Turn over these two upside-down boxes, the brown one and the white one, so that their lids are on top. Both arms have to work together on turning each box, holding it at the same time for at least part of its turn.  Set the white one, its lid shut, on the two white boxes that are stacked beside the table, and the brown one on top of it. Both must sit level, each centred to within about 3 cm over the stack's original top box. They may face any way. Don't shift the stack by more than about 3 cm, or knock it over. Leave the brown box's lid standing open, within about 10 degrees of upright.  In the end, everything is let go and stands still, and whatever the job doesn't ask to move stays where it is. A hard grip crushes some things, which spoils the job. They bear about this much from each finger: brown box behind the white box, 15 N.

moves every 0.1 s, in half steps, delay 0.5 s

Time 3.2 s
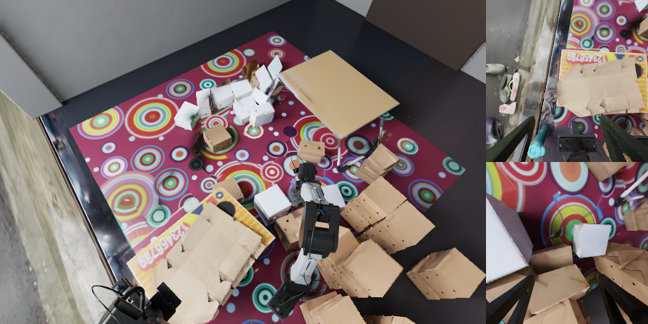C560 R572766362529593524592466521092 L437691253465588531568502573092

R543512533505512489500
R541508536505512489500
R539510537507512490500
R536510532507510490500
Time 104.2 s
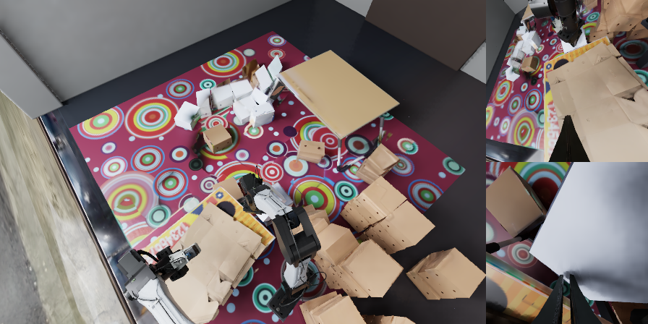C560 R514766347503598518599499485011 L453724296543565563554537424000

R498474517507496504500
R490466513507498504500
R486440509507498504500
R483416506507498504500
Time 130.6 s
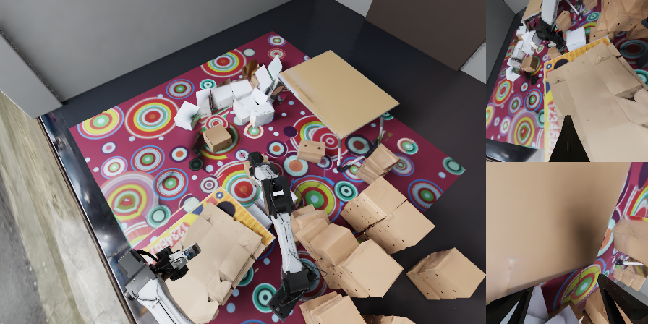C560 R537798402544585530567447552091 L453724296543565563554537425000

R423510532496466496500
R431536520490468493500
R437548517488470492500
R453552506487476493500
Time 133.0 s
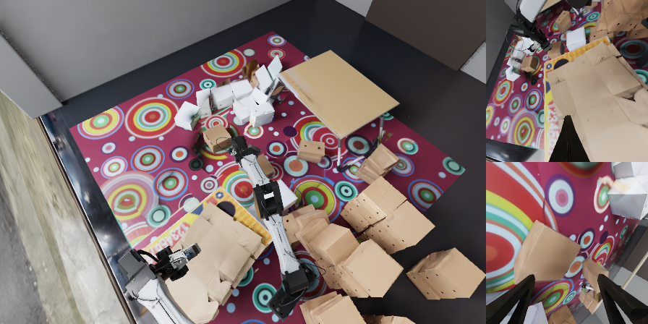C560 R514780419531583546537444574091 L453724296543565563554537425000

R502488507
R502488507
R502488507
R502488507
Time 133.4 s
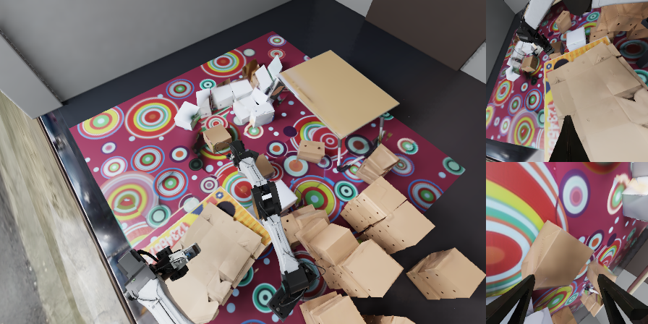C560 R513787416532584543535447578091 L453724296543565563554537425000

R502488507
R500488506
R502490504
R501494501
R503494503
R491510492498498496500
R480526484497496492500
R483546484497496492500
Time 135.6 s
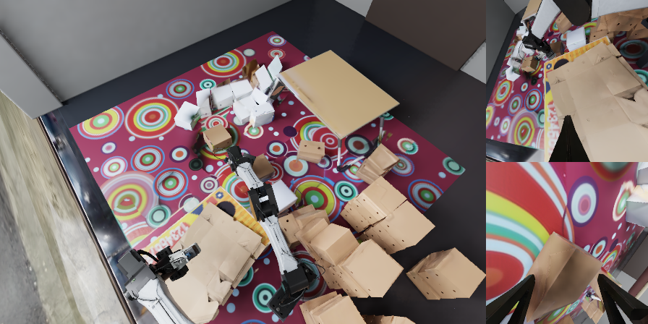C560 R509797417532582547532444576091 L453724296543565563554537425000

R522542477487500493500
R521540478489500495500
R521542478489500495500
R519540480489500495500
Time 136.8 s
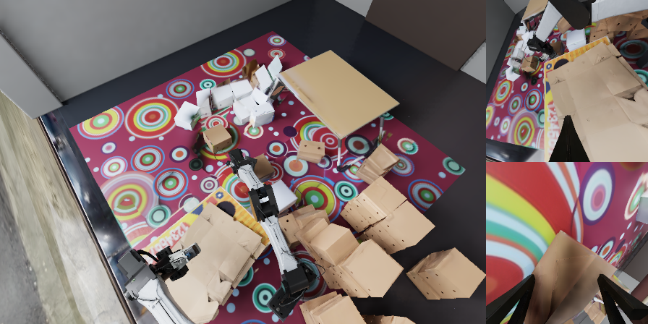C560 R512803416533583545531445578091 L453724296543565563554537425000

R499506499
R499506499
R499506499
R500506497
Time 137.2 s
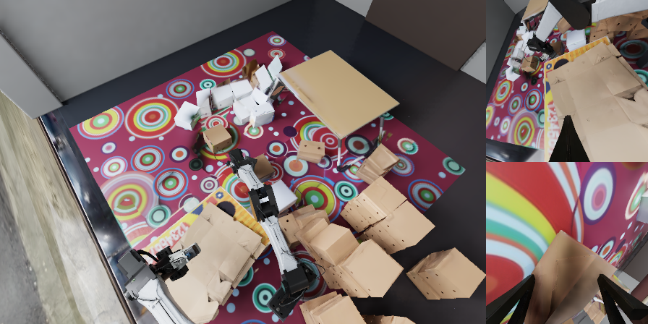C560 R512803416534583544531446578091 L453724296543565563554537425000

R500506497
R501506496
R501510496
R503514497
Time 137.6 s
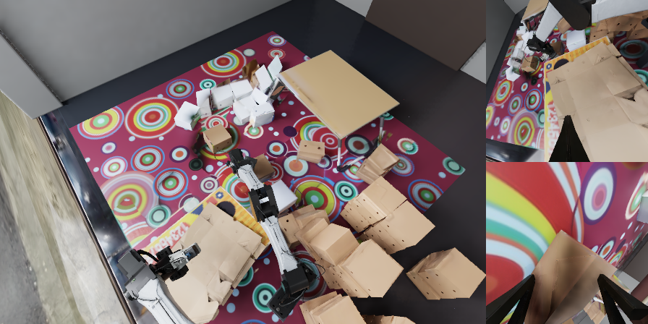C560 R512803416534583544531446578091 L453724296543565563554537425000

R506514500498494496500
R507512504498486493500
R510514504495480490500
R510512498491474489500
R507512496488470489500
R507510496486468489500
R507510496486466489500
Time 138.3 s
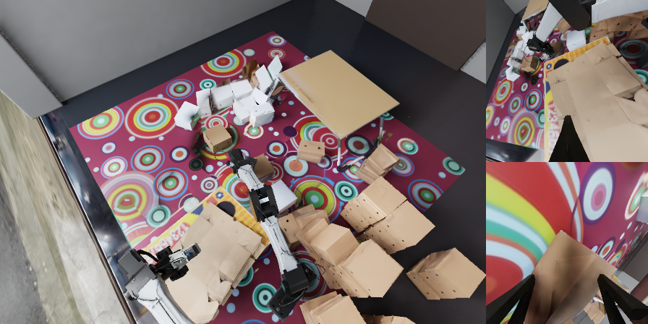C560 R512803417534582546530445577091 L453724296543565563554537425000

R505510494486466489500
R505510494486464489500
R505510494486464489500
R505510494486462489500
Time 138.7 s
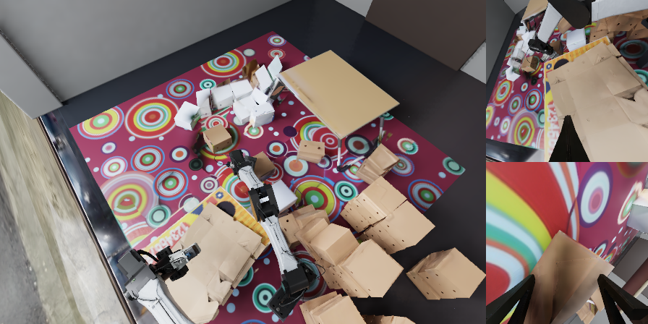C560 R513803419535579550520441578091 L453724296543565563554537425000

R505510494486462489500
R505510494487462488500
R505510494487462488500
R505510494490462488500
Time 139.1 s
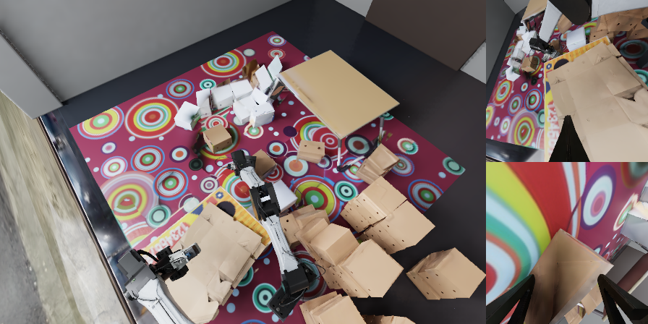C560 R514803421534577554506441580091 L453724296543565563554537425000

R507510496490462488500
R508510494490464488500
R508510494491466489500
R508512494494466489500
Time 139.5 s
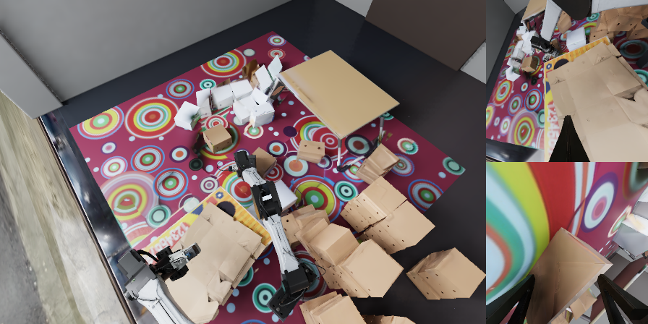C560 R516803423531575558492441580091 L453724296543565563554537425000

R507512496495468490500
R508514494497470489500
R508512494498472490500
R510514495500474492500
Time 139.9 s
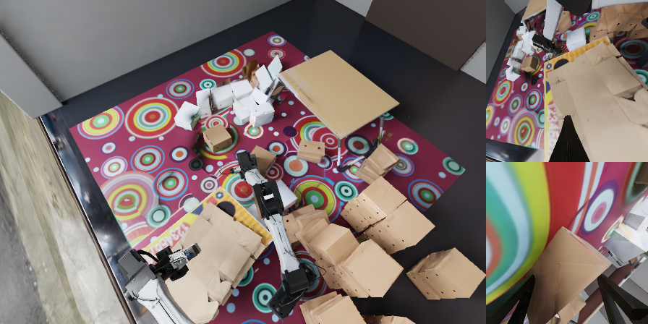C560 R517803425526573563477441577091 L453724296543565563554537425000

R510514495501476493500
R511514497503476494500
R511516497503478494500
R510516498504480496500
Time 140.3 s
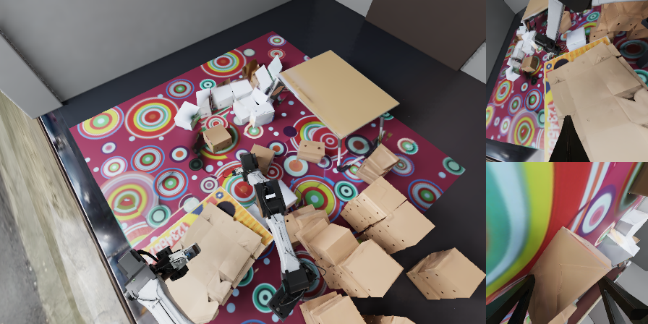C560 R518804427521569570466438571091 L453724296543565563554537425000

R511516500506480497500
R508516497503486497500
R507514493498490496500
R504512490496494496500
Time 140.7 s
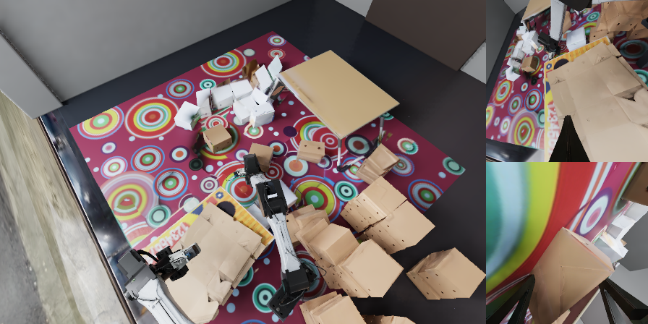C560 R519804429515564576459434563091 L453724296543565563554537425000

R505514489496496496500
R505512489496498496500
R505512489496498496500
R504512490496498496500
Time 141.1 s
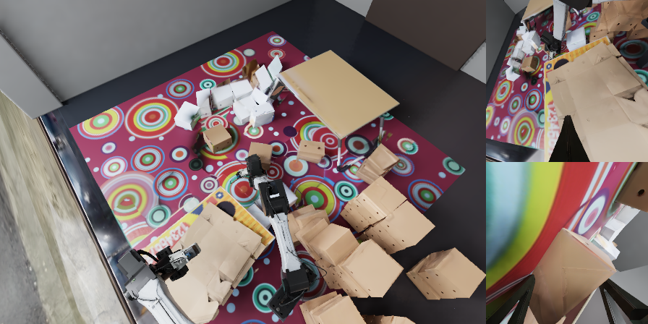C560 R520805430508560580454431556091 L453724296543565563554537425000

R504512490496498496500
R504512490496500496500
R504510490
R503508491
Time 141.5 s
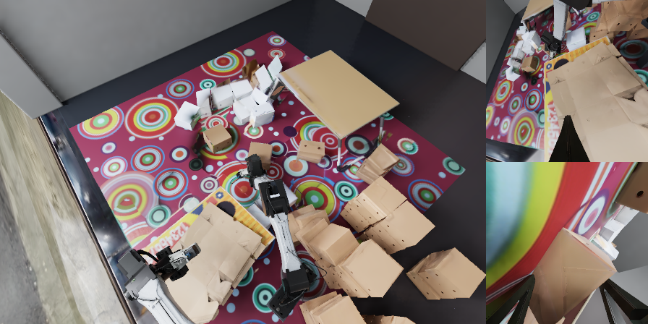C560 R520805430508559580453431556091 L453724296543565563554537425000

R503508491
R504508493
R504508493
R504508493
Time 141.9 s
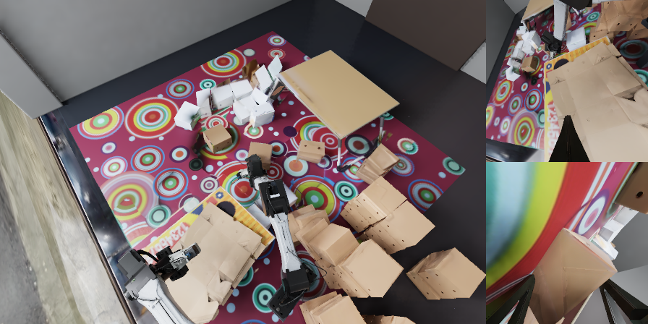C560 R520805430507559580453431555091 L453724296543565563554537425000

R504508493
R503508491
R503508491
R503508491
R504508493
R503496489
R501482487
R500456483490508510500
R497432483486516520500
R494404492484522529500
R490378507487524534500
R492362529491520536500
R489366550508516529500
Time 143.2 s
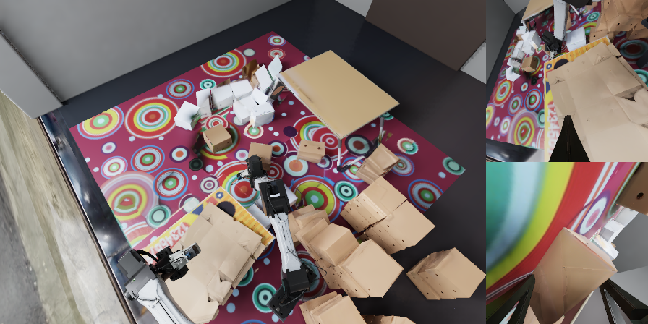C560 R520804428508561579452433556091 L453724296543565563554537425000

R486372567523512525500
R479374571530510518500
R479374571530508515500
R479374571531508513500
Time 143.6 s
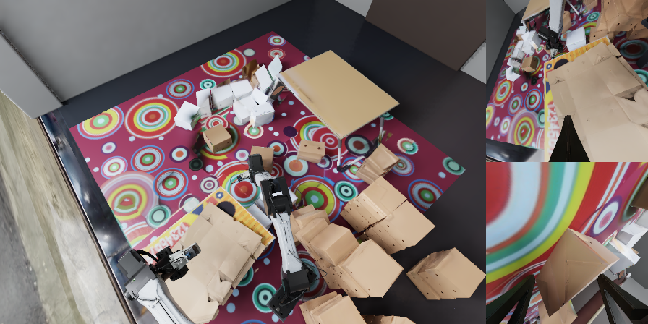C560 R522803419509578562460446574091 L453724296543565563554537425000

R479374571531506513500
R486362567519506518500
R489378555517540543500
R494408541519574567500
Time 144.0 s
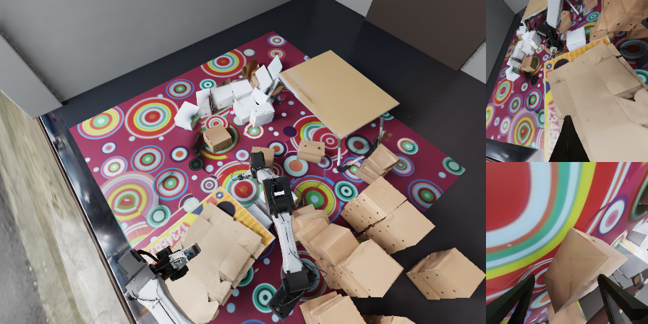C560 R523803417507583555466450580091 L453724296543565563554537425000

R499454521512602586500
R499486507505614596500
R497490506506620602500
R499488507507624603500
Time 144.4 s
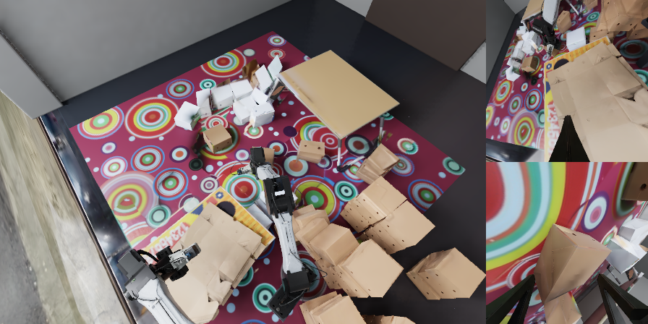C560 R521793422505581558472445579091 L453724296543565563554537425000

R499490507507626603500
R499490507507626606500
R499488507507626606500
R500490506507628606500
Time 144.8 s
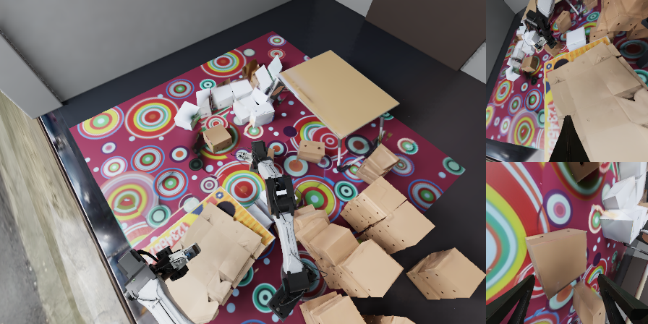C560 R521786426503579561531441574091 L453724296543565563554537425000

R500490506506628605500
R500490506506628605500
R502490507506628605500
R500488508507628603500
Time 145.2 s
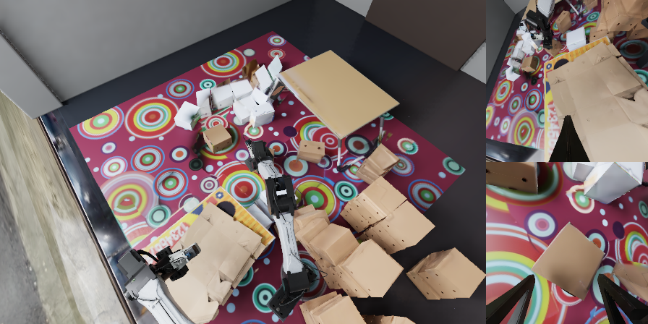C560 R521786426502579561589471534091 L453724296543565563554537425000

R500488508507628603500
R502490507507628603500
R500492506502580574500
R500496506500530547500
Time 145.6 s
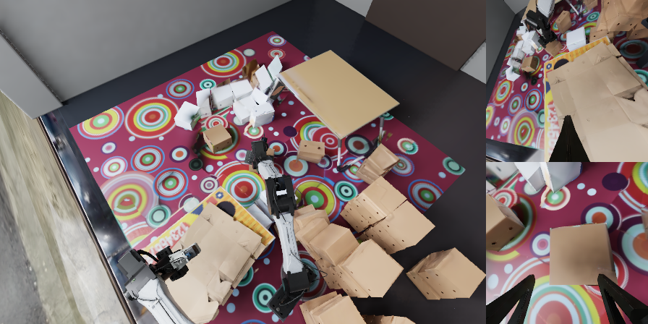C560 R520786426502579561594519473091 L453724296543565563554537425000

R500498506498492523500
R502500504497472511500
R499502504499462504500
R492502503499454501500
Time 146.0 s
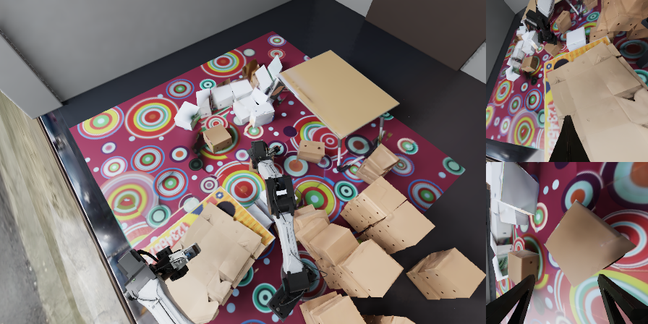C560 R520786426501579562544555429091 L453724296543565563554537425000

R487506505500450500500
R487516502500450500500
R490530496500462497500
R491544489496474496500
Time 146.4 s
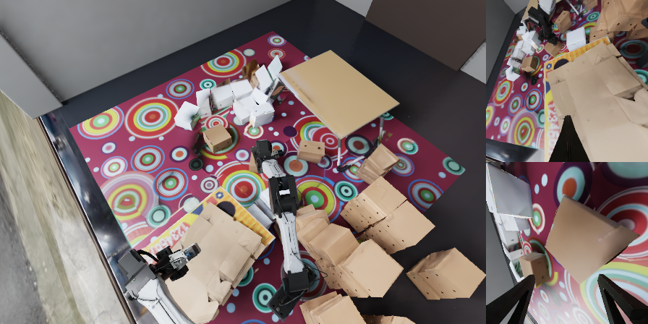C560 R521786426490580560532559426091 L453724296543565563554537425000

R494550486494484495500
R495546490494490495500
R498542493497492494500
R500542494497494494500
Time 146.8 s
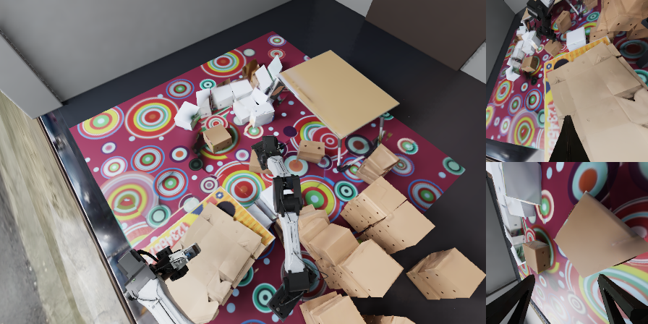C560 R521781428477578558544562435091 L453724296543565563554537425000

R500538492496496496500
R501522496
R501504501
R500492506
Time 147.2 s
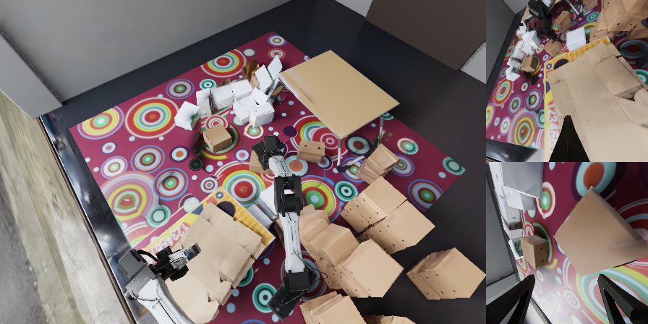C560 R520782428473578556548561438091 L453724296543565563554537425000

R500492506
R502494504
hold
hold
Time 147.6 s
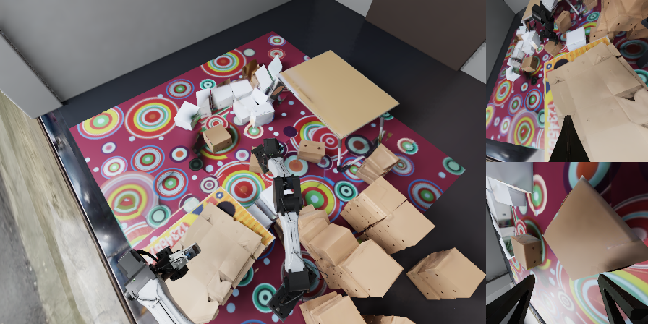C560 R520788426473580553551559437091 L453724296543565563554537425000

hold
R507500487499494504500
R513504474496486507500
R514508459493480510500
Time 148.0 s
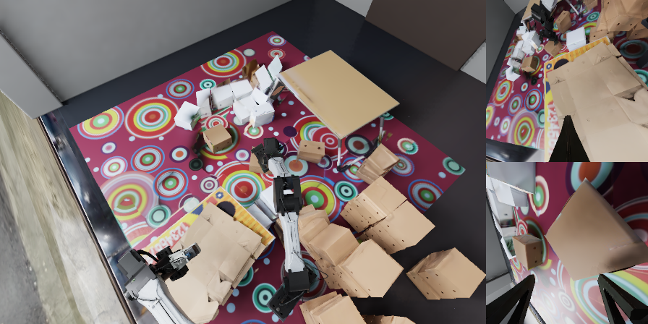C560 R520787427473580554551559438091 L453724296543565563554537425000

R521504451493476510500
R512504467497482509500
R498502487503486506500
R493508502506492503500
R489528500503494503500
R491530495
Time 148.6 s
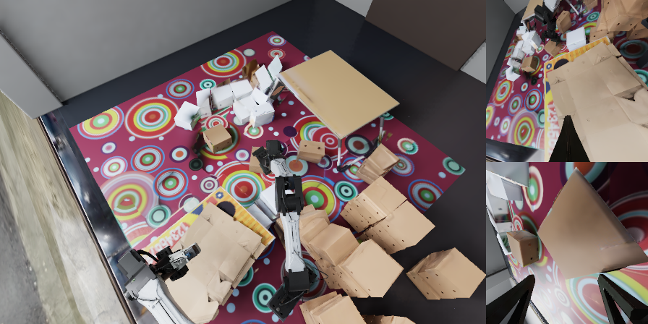C560 R522791423468581549553558438091 L453724296543565563554537425000

R493546493496496502500
R493544499
R494536503
R494528503
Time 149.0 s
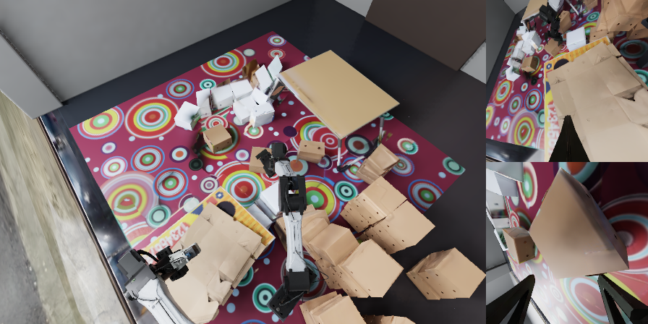C560 R525793422464579549554561442091 L453724296543565563554537425000

R494522503
R494520503
R496518499
R496522496
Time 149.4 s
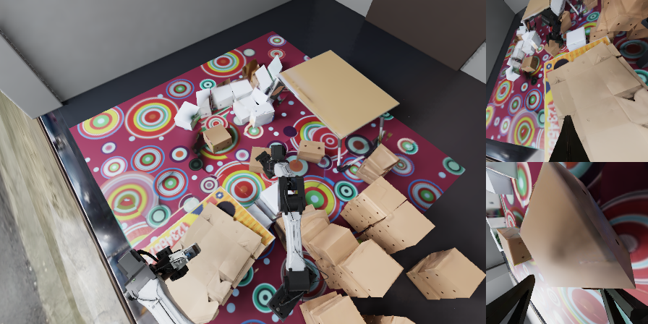C560 R525799422464580548555560442091 L453724296543565563554537425000

R494524497
R496526499
R497520497
R496516493
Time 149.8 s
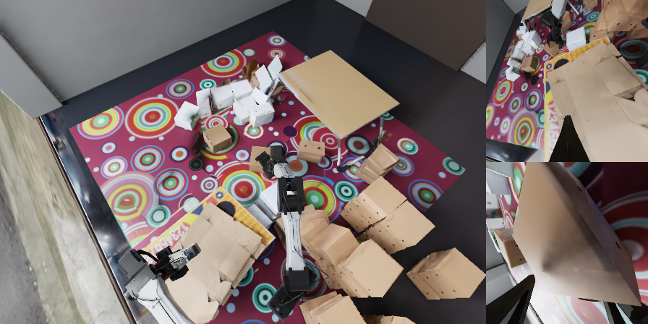C560 R525801424463579549555561443091 L453724296543565563554537425000

R497512492
R497514492
R497512492
R495512490
